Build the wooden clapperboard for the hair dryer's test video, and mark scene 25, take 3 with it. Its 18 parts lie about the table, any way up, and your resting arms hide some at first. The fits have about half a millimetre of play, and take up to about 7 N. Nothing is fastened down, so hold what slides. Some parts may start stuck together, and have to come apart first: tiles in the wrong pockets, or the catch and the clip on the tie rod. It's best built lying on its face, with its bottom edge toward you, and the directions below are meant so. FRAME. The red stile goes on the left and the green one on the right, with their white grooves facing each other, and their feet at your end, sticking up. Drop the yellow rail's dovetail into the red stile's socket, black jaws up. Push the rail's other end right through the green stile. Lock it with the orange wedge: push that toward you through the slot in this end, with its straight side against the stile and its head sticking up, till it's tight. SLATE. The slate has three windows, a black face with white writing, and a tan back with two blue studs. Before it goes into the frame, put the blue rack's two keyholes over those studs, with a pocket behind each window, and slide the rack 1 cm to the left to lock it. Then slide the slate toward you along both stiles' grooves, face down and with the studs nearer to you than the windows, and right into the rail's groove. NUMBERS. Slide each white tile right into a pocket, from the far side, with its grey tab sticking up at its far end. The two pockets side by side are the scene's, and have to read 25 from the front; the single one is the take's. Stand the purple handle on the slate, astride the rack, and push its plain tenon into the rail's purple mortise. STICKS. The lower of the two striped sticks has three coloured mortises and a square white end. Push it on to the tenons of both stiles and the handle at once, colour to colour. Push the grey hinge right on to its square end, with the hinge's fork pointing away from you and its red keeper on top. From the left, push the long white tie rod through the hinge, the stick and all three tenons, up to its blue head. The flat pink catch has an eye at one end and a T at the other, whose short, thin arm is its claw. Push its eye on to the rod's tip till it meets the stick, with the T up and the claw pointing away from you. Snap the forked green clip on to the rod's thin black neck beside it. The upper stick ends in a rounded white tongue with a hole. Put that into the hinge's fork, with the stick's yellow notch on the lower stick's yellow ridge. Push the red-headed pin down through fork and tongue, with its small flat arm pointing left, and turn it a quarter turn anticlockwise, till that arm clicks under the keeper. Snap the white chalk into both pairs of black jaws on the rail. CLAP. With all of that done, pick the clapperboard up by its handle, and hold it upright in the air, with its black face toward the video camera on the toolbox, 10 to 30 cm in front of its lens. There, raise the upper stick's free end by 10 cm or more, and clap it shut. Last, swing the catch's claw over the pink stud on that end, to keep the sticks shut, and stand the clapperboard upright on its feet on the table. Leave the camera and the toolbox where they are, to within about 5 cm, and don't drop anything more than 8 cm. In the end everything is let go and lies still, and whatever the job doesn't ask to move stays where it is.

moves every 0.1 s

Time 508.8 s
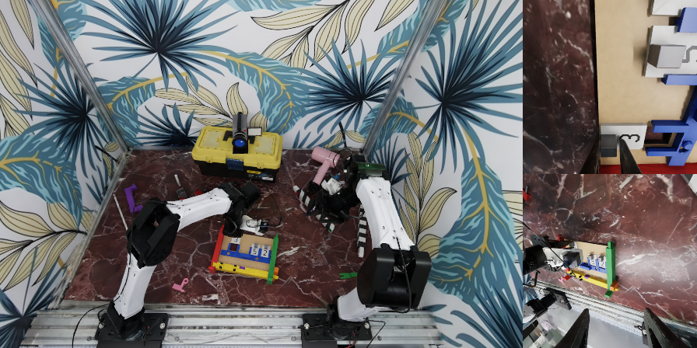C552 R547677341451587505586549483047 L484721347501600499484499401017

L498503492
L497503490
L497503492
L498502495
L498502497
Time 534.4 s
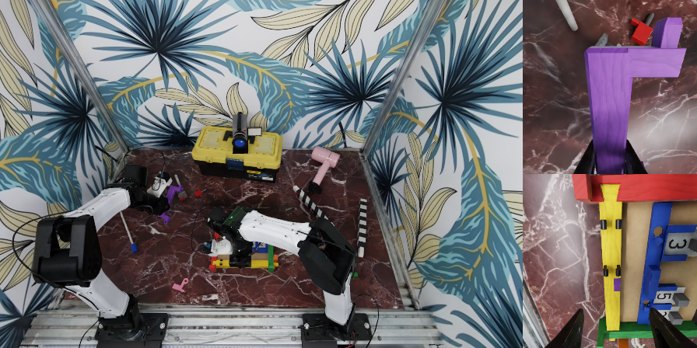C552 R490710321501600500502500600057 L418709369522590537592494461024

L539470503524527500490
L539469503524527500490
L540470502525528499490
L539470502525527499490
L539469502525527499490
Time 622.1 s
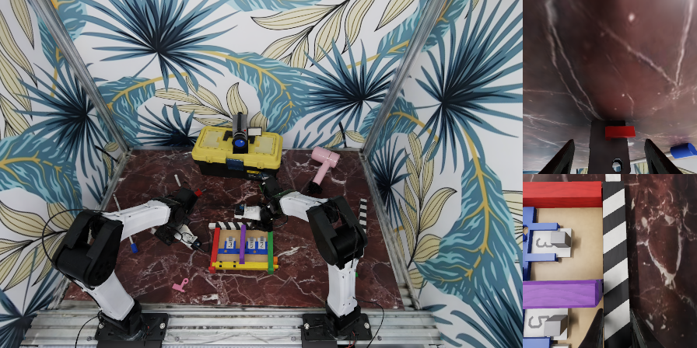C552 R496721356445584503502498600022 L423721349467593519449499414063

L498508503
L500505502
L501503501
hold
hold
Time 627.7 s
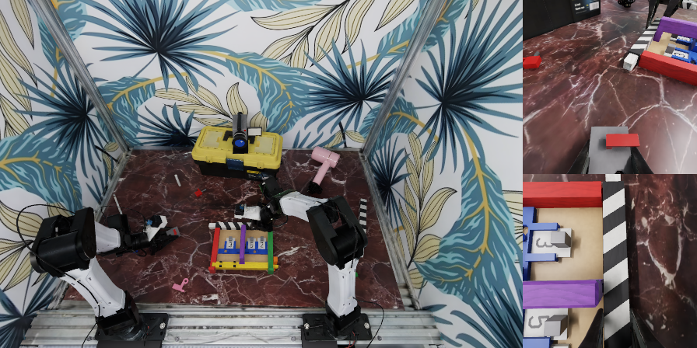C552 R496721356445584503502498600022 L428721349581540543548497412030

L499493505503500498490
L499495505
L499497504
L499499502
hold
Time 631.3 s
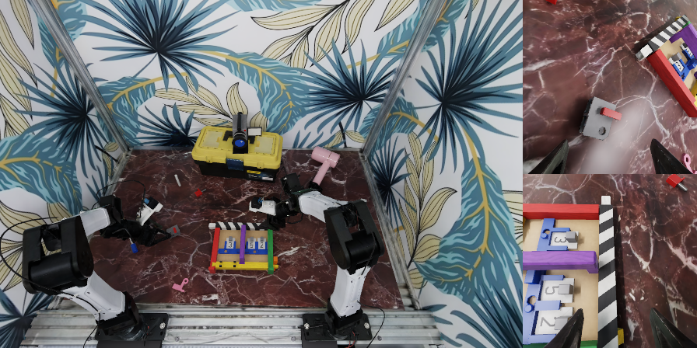C552 R504712358430571505503495600058 L421714346567570523567456440075

R497506492496499501500 L499493498475484514500
R498506493496499500500 L499493498477483515500
R498504494 L498492498478482516500
R499502497 L497492499480481517500
R500501498 L496492500481479517500
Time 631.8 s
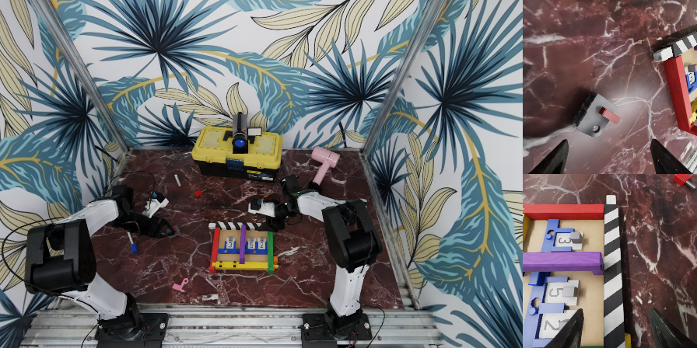C552 R503714356430571502502498600058 L423713346553584513582454466075

L496492499484478518500
L496492500485477519500
L496491501488477520500
L495491503490476520500
L494492503493475521500
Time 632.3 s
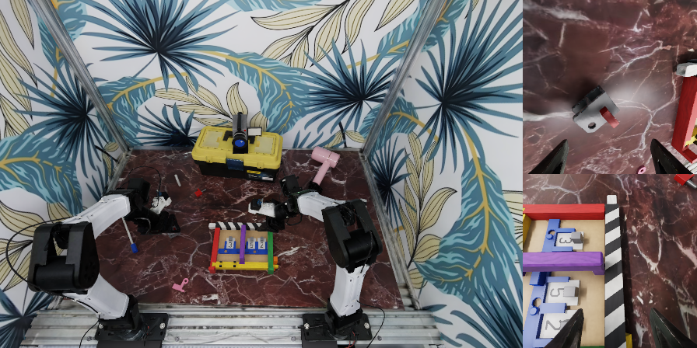C552 R503714356430571502502499600058 L425713346534594506594467495075

L493491503495474521500
L493491504499473521500
L493490506501472521500
L493491507504472520500
L493492507506471519500
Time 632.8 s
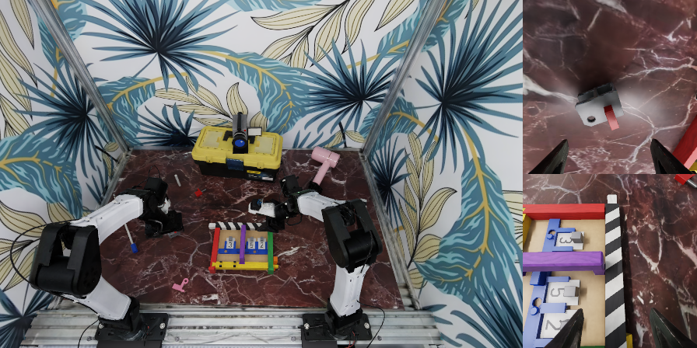C552 R503714356430571502502499600058 L427714345513599506596486523075

L492493508509471519500
L492495508511471519500
L490495506509478515500
L489494506507485511500
L488492506506491508500
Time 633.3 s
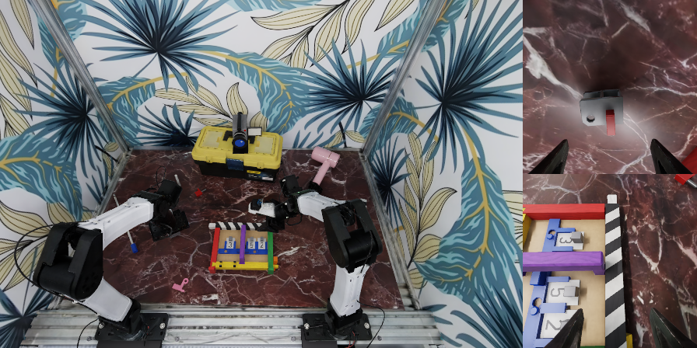C552 R503714356430571502502499600058 L428715346497599512589497545075

L489493504505495507500
L491493503504497506500
L492493503504498506500
L493493502503499505500
L495494501502500503500
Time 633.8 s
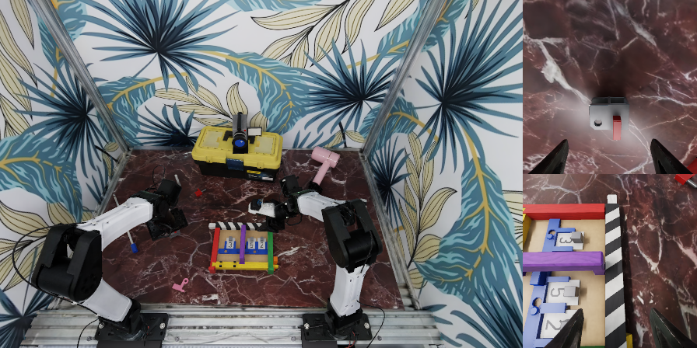C552 R503714356430571502502499600058 L426714347492598516587499548075

L497497500
hold
hold
hold
hold
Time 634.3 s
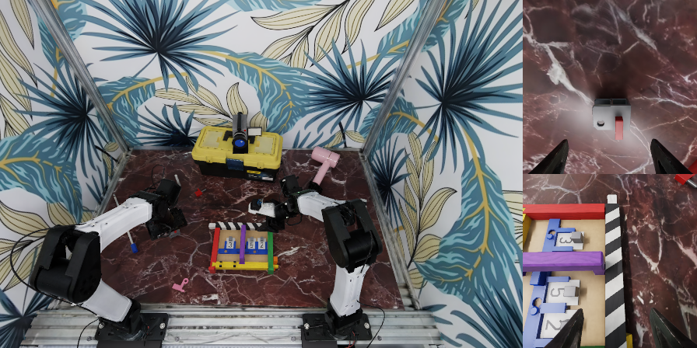C552 R503714356430571502502499600058 L425713347491598516587500549075

hold
hold
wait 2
R493507500500500500495 L500506504
R487513500500500500495 L499511507
R487513499 L500512507
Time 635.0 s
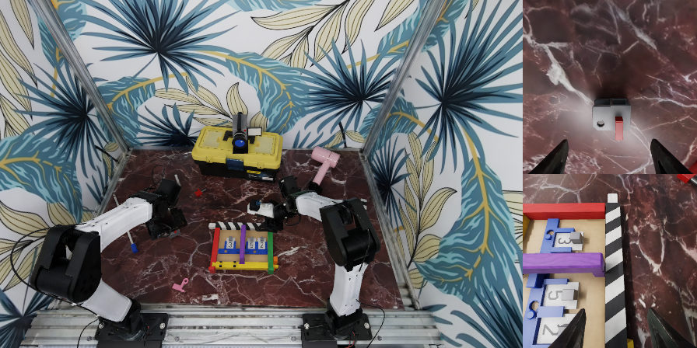C552 R502716356430571501501500600054 L425714348491598516588500548075

R486514500500501500500 L500516507
R488512502 L499517506
R489513502500502500500 L498518505
R491513500 L498517504
R495510500 L499516504
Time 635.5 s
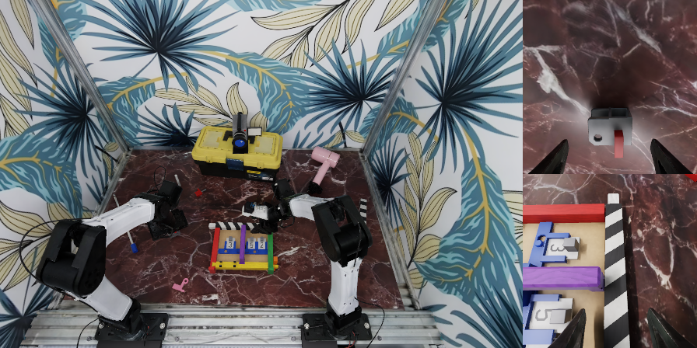C552 R497720356429570500501500600054 L425718349491598516588500547075

R497506500 L499515504
R499504499 L499516504
R500504498 L499516504
R500505497 L499516504
R500505497 L499513503
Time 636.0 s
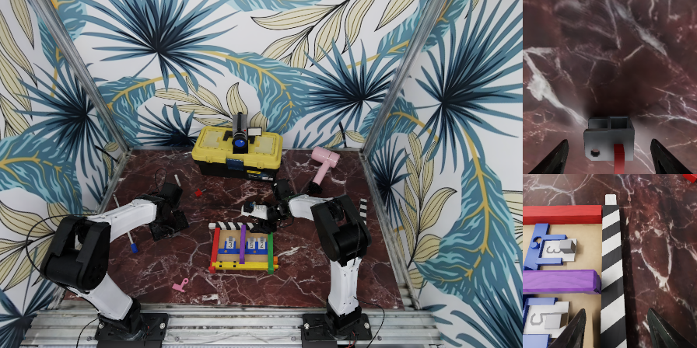C552 R497720357429570501502500600054 L424721350491598517588500547075

R500505497 L499510502
R501504497 L499508502
R501502499 L500508501
L500508501499500500460
L499508500499500500460
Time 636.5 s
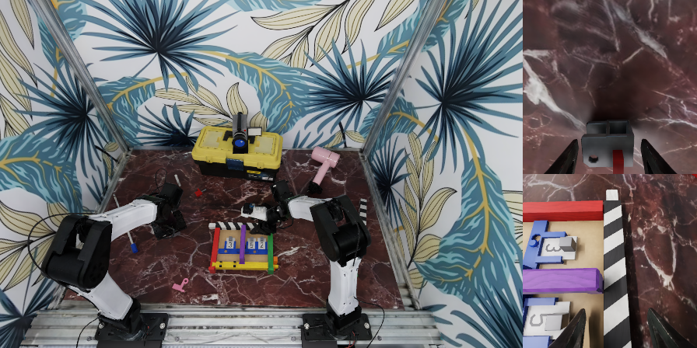C552 R497721356430571502502500600054 L424722350491598517588500547049

L499506500499500500475
L499505500499500500490
L499505500499500500490
L499505500499500500490
L499505500
L499505500
L499505499
L499505500
L499505500
L499505500
L499505500
L499505500
L499505500
L499505500
L499505500
L499505500
L499505500
R500500500499499500460 L500491500499501500490
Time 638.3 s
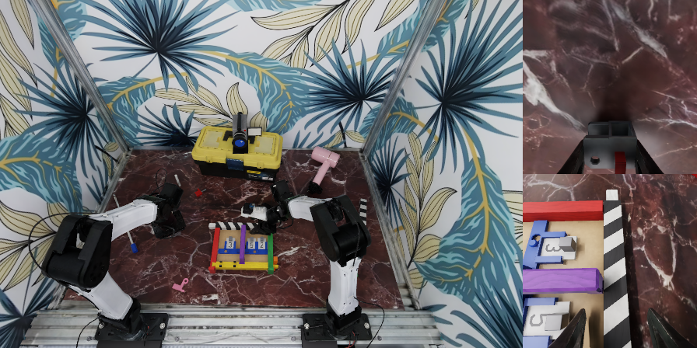C552 R497721356430571502502500600045 L425722350491598517588500547042

R500500500499499500460 L500476500499503500490
R500501500500500500475 L502475501498511500490
R499502501500500500489 L506475505498518500490
R500502501500500500489 L508480506498524499490
R500502500500500500489 L509484505498527499490
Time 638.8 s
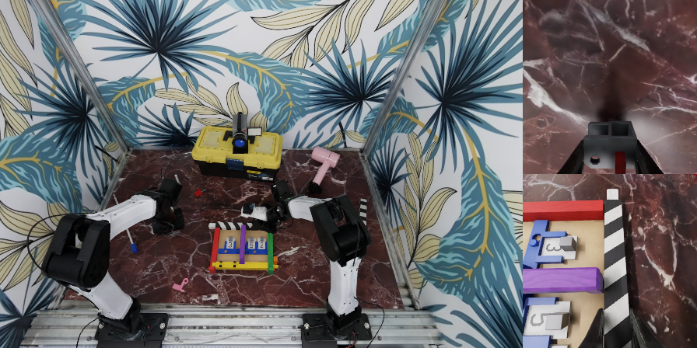C552 R497721356430571501502500600021 L425718351493599514595502532042

R500502500 L509487505498528499490
R500502500 L509490505498529500490
R500502500 L510491506498529499490
R500502500 L510492506498529499490
L511492506498529499490
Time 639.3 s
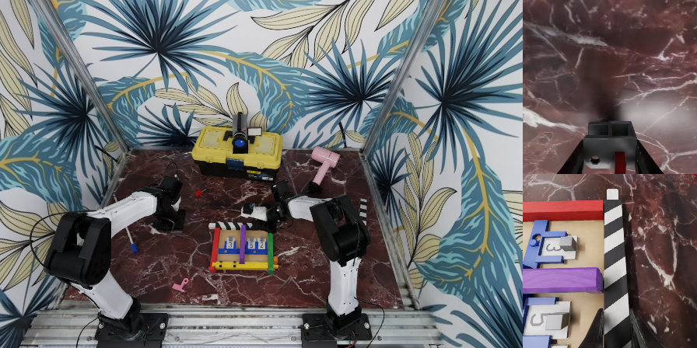C552 R497721356430571501502500600021 L428717352498599512600502498042

L511492506498530499490
L511492507499530498490
L511492506499530498490
L512492506500530498490
L512491507500530498490
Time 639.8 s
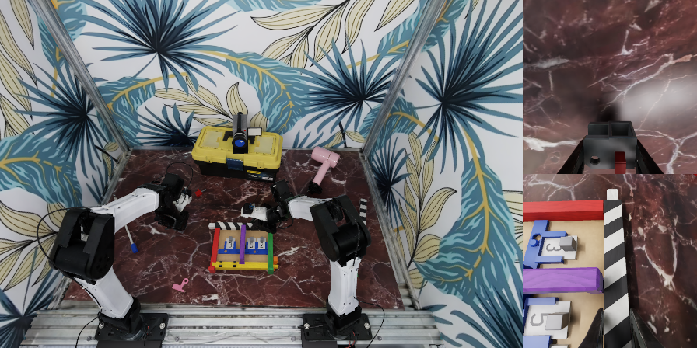C552 R497721356430571501502500600021 L430718353502600509593501464042

L512491507500530497490
L513491506500530497490
L513492505500530496490
L513492505500530496490
L513492506501530496490
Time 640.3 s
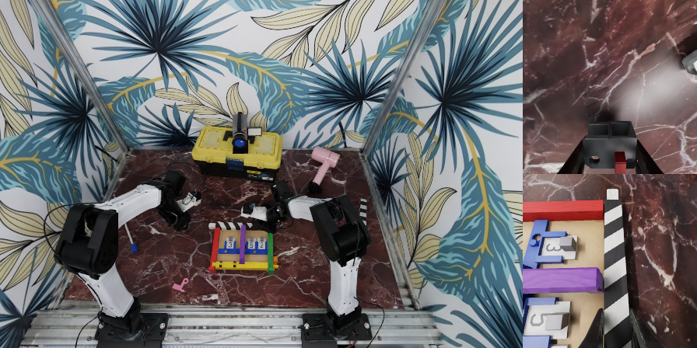C552 R497721356430571501502500600021 L433718355507600506575499434042

L514492506501530496490
L514491505502530496490
L514491506502530495490
L515491505502530495490
L516491505502530495490
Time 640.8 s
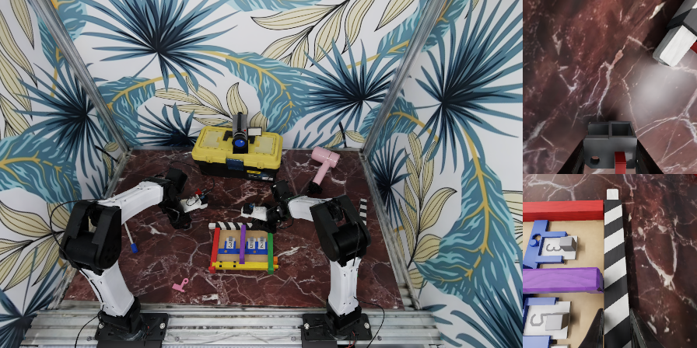C552 R497721356430571501502500600021 L436718357511599504549499413042

L516492504502530494490
L516492504502530494490
L517492503502530494490
L518491503502530494490
L522495502502525494490
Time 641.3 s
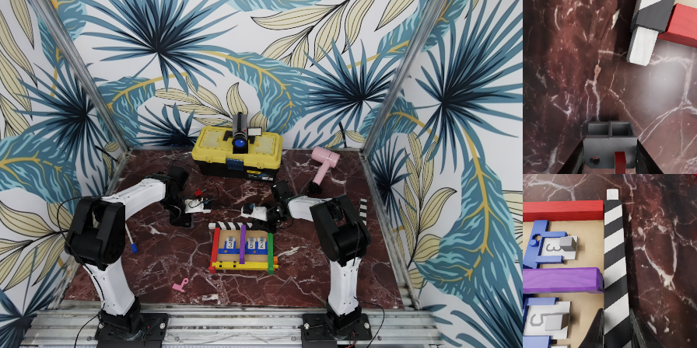C552 R497721356430571501502500600021 L439718359515599502517499401042

L525498501501519495490
L526500500501514495490
L522498502501509495490
L520496504502505495490
L518495505502503496490
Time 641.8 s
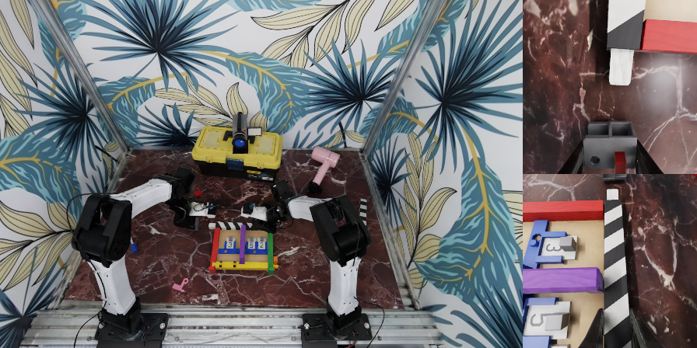C552 R497721356430571501502500600021 L443721358517599499504498400042

L519496504502502496490
L519497503501502496490
L518497503501501496490
L518498503500500496490
L516496503500500496490
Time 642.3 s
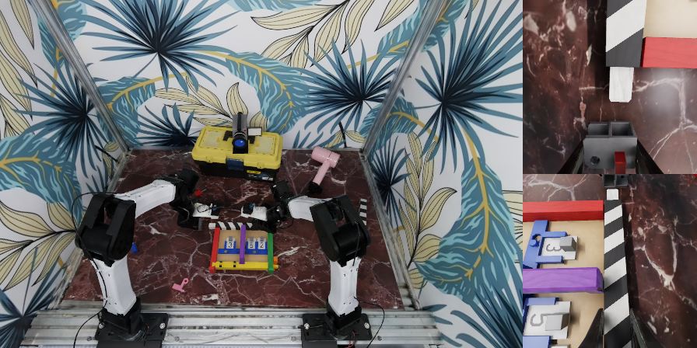C552 R497721356430571501502500600021 L446722358517599499501499400042

L515496502500499497490
L513495501500499497490
L512495501500499497490
L510495501500499497490
L510495501500500497490
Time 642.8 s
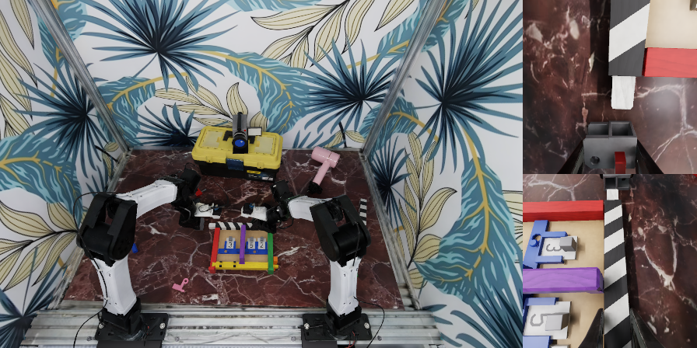C552 R497721356430571501502500600021 L448722358518598500502500400042

L509496501500500497490
L507496501
L503496501
L501497501
L500498501
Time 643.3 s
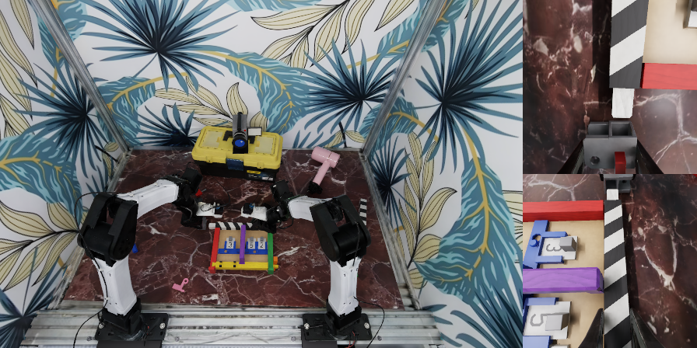C552 R497721356430571501502500600021 L450721358520598500502499400042

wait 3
L502500500
L505501500
L507502500
L509503500
L506503501
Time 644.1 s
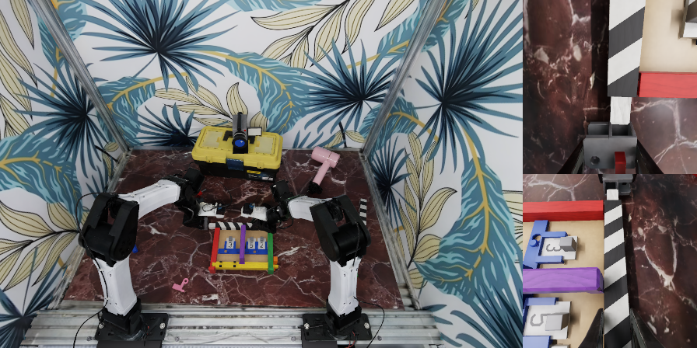C552 R497721356429571501502500600021 L452721358520598500501500400042

L503503501
L501503501
L501503501
L501503501
L501503501
L501502501
